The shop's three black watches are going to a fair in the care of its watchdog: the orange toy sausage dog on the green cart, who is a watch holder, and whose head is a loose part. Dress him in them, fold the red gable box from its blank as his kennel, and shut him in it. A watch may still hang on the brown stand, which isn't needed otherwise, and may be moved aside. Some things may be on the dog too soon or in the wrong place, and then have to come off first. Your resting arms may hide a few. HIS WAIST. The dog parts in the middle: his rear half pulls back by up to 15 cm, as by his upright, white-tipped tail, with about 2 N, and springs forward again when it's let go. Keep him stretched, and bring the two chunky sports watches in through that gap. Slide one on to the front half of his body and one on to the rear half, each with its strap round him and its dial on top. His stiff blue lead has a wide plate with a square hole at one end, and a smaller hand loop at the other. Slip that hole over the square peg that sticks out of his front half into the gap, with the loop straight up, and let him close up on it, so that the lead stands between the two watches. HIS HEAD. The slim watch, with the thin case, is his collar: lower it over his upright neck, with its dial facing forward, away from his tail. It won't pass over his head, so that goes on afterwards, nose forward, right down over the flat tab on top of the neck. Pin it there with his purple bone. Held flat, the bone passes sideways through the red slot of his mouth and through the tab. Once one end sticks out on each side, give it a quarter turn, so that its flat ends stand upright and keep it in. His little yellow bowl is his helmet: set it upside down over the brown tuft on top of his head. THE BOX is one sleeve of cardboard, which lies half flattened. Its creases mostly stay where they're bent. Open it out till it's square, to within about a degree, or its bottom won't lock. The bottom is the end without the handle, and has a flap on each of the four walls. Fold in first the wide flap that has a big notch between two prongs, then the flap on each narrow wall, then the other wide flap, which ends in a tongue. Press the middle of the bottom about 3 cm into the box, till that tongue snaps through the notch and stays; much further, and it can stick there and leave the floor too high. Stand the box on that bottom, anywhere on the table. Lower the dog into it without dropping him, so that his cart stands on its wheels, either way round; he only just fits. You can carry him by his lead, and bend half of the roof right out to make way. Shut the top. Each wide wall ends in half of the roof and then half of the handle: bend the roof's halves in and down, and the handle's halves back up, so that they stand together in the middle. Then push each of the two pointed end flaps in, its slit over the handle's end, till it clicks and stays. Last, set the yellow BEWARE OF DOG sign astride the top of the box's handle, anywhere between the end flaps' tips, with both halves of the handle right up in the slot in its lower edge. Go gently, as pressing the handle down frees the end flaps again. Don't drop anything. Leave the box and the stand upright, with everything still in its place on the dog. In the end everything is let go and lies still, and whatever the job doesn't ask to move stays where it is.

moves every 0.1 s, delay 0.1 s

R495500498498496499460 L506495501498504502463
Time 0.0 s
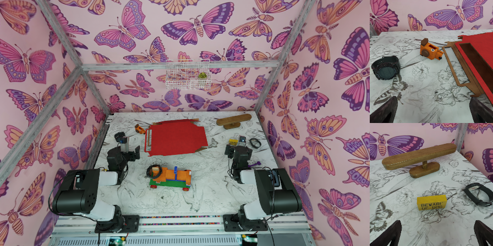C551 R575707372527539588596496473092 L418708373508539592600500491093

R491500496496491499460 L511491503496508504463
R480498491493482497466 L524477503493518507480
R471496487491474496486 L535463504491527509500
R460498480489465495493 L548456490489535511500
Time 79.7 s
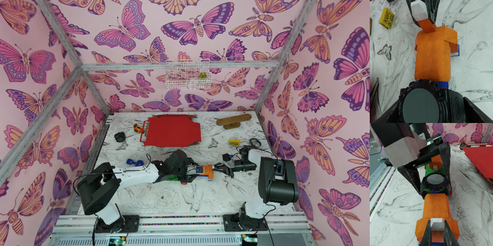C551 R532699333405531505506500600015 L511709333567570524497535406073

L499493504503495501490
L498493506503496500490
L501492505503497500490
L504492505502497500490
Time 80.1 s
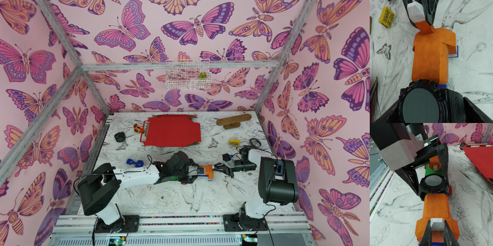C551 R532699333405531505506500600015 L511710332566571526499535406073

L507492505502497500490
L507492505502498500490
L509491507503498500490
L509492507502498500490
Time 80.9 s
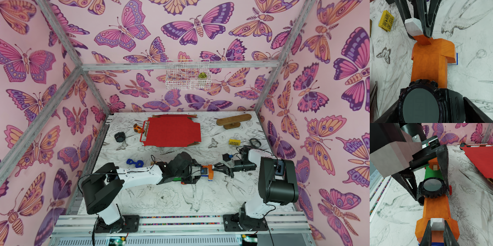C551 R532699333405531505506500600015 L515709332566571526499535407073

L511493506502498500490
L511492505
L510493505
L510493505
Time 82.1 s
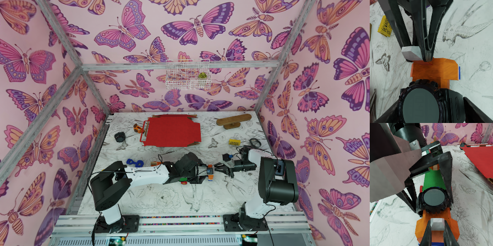C551 R532699333405531505506500600015 L522710332566570527500536407073

L503495504
L503495503
L503495504
L503495504
L503495503
L503495504
L503495504
L503495503
L503495504
L503495504
L503495503
L503495504
L503495504
L503495504
L503495504
L503495504
L502495503
L501496503
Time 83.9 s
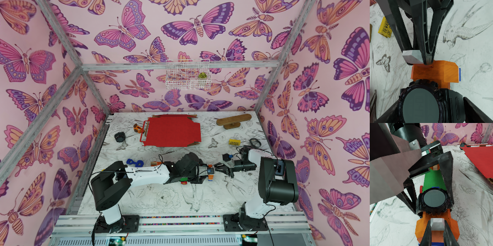C551 R532699333405531505506500600015 L523709332566570527500537407073

L499498502
L499499502
L499499502
L499499502
L499499502500499500520
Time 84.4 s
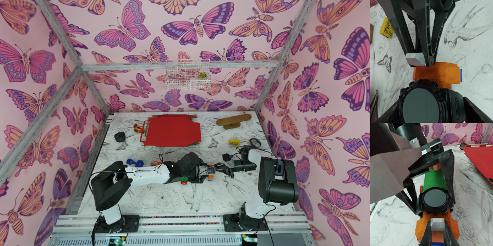C551 R532699333405531505506500600015 L523709332566570528500537407073

L499499502500499500520
L499499502500499500518
L499499502
L499499502
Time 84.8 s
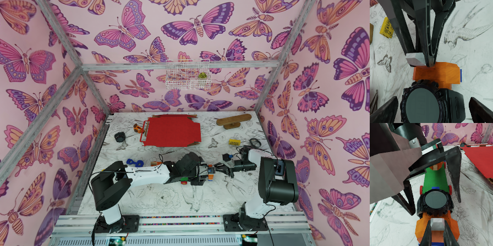C551 R532699333405531505506500600015 L523709332566570528500537407091

L499499502
hold
L493493498
L487487494
L477477491500499501500
L468468487501498500500
L454461488501495499500
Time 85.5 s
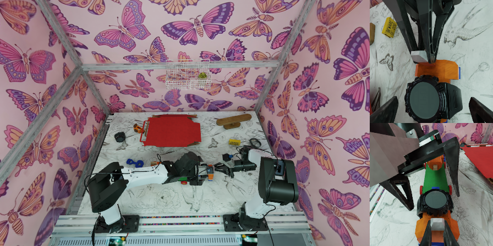C551 R532699333405531505506500600015 L520703331566569529501537407091

L443461489500491499500
L431460492498487500500
L424458495498484500500
L416465499497478500500
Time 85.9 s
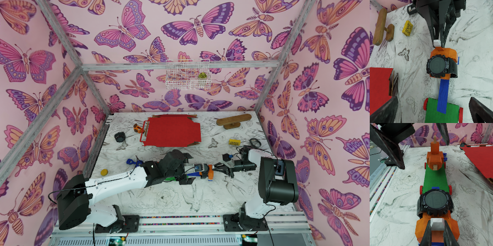C551 R532699333405531505506500600015 L503685329567564537513539409091

L411475502496474499500
L411493515495467498500
L414504527494462496500
L423514541495458494500
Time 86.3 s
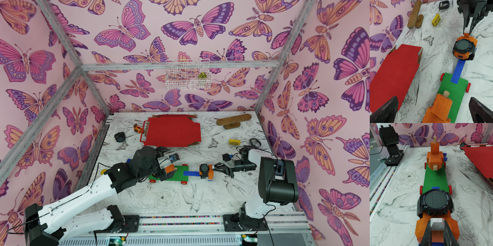C551 R532699333405531505506500600015 L477673334557559557543537418091

L430517551497457492500
L434516556500457489500
L434511559504456486500
L431508557508456485500
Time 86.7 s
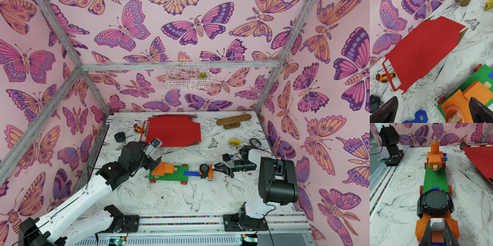C551 R532699333405531505506500600015 L455678352530558575578530446091

L428506554511457485500
L426507551513458485500
L424509549515460486500
L427517548515463487500
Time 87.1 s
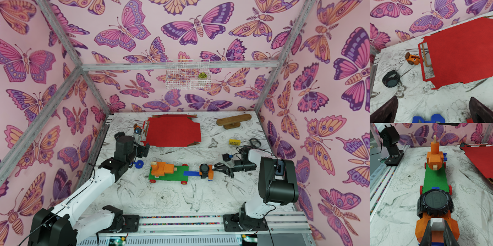C551 R532699333405531505506500600015 L431684369500551586597521488091

L430523547516466488500
L436532544517470490500
L440538539517474492500
L447541531517478494500
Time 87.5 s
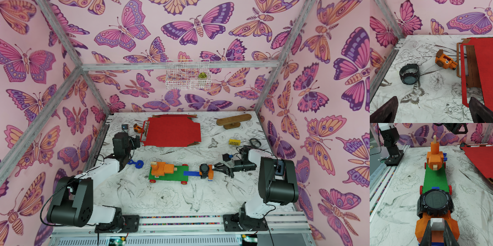C551 R532699333405531505506500600015 L410700383475547585597512522091

L453540525517481495500
L462531519517485497500
L467524515515488498500
L475510512514490499500
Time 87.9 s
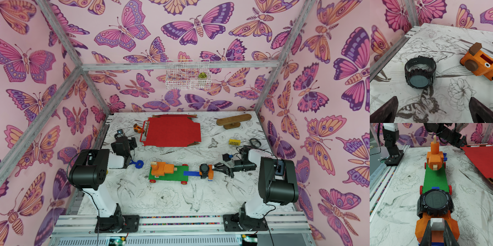C551 R532699333405531505506500600015 L398719389463543582592506538091

L479502511513492499500
L487492509511495500500
L491491505508497500500
L493492501505497501500
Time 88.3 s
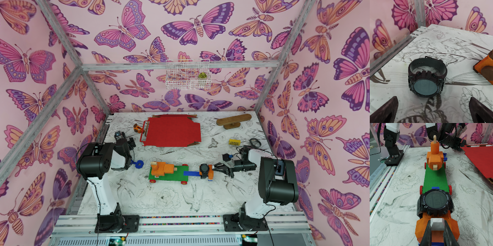C551 R532699333405531505506500600015 L394720392460537584590502543091

L494495499503498501500
L494497498502498501500
L495499498
L495499497
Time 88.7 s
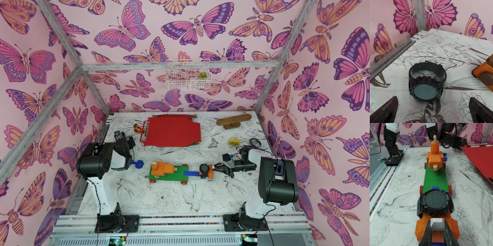C551 R532699333405531505506500600015 L394719393459535584590501543091

L495500497
L495500497
L495500497
L495500497
L495500497
L494500497
L495501497
L496501497
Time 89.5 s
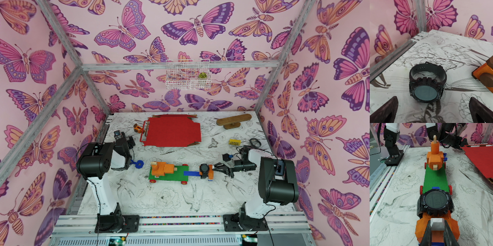C551 R532699333405531505506500600015 L394719393459535584590500544091

L496501497
L496501497
L497502497
L497502497
L497502497
L497502497
L497502497
L497502497
L497502497
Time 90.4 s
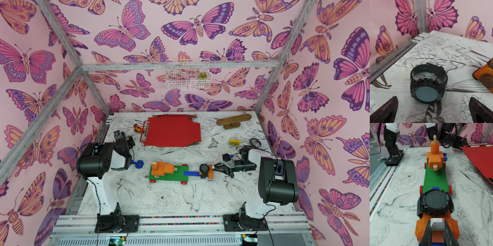C551 R532699333405531505506500600015 L393719393458534584590500544091

L498502497
L499503497
L500503497
L501503497
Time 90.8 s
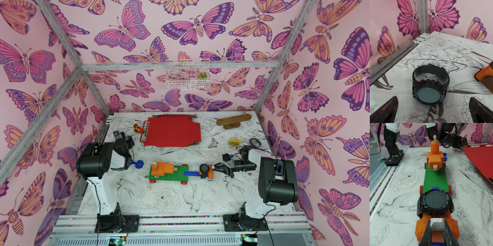C551 R532699333405531505506500600015 L393718393458533584589500545091

L496507504498502501500
L490511510497504502500
L487514517496505503500
L489510521497507503500
L497504518498507502500
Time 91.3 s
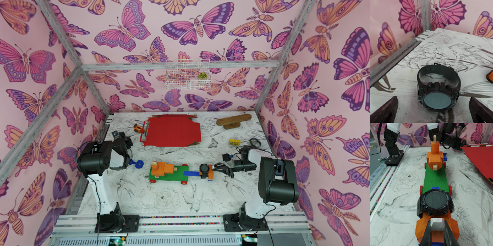C551 R532699333405531505506500600015 L387722396456535583589503546091

L501504515498507502500
L502505513498506501500
L501508513498504501500
L501507510498504500500
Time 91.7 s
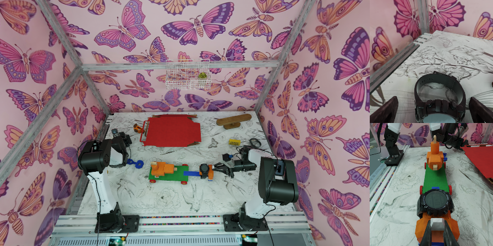C551 R532699333405531505506500600015 L386723400459534584590504543091

L501506509498503500500
L501505509498503500500
L500505510498503500500
L500507510497503500500
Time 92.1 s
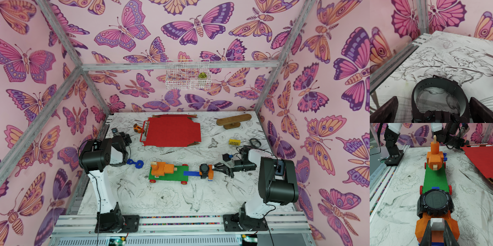C551 R532699333405531505506500600015 L385724402459533585590503543091

L501506507497503500500
L503506504497503500500
L504505502497503500500
L504505502497503500500
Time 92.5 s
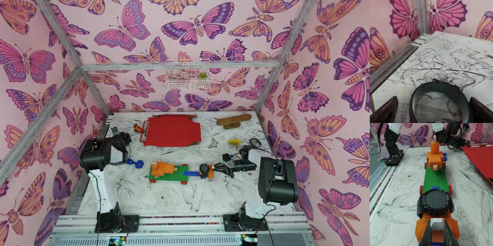C551 R532699333405531505506500600015 L384724403459534585590503543091

L504504502497503500500
L504504502498503500500
L504504502498503500500
L504503502498503501500
L504503502498503501500
L504503502498503500500
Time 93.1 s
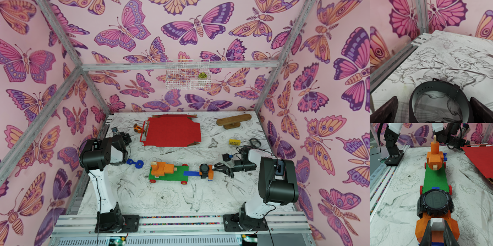C551 R532699333405531505506500600015 L384724403459534585590504542091

L504503502498503500500
L504503502498503500500
L504503502498503500500
L504503502498503500500
L504503502498503500500
L503503502
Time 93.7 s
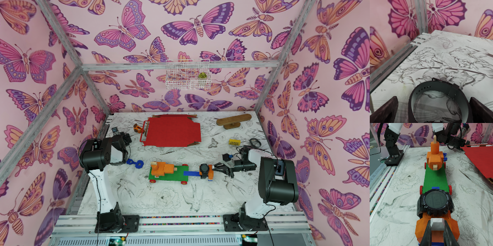C551 R532699333405531505506500600015 L385725403460535585591504541091

L502502502
hold
hold
hold
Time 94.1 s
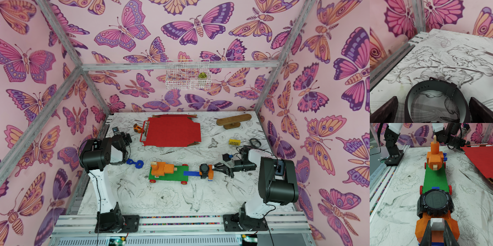C551 R532699333405531505506500600015 L385725404461536585592505540091

hold
L500500500500500500460
L500500500500500500460
L500501500500500500460
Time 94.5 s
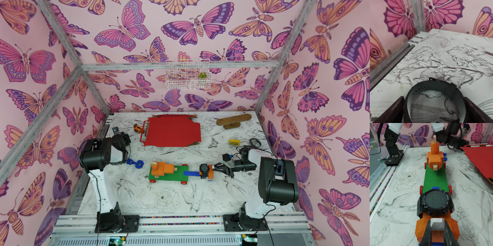C551 R532699333405531505506500600015 L385725404461536585592505540069

L500501500500500500460
L500501500500499500460
L499501500500499500460
L500492500
